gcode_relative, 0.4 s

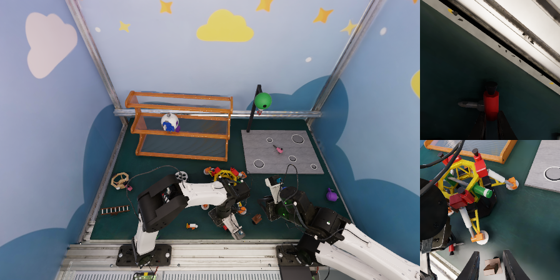R 165 -149 151, 58 45 -68, 41 -88 -23, 26. L 121 1 25, -15 -5 -99, -57 82 4, 15. Camera -138 74 882, 64 -2 -77, 0 -100 2

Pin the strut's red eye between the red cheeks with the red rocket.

T1 G91 G1 X0.0 Y0.0 Z0.0 A0.0 B0.0 C0.0 S26.4
T2 G91 G1 X21.3 Y-13.1 Z66.6 A-11.6 B2.3 C21.3 S0.0
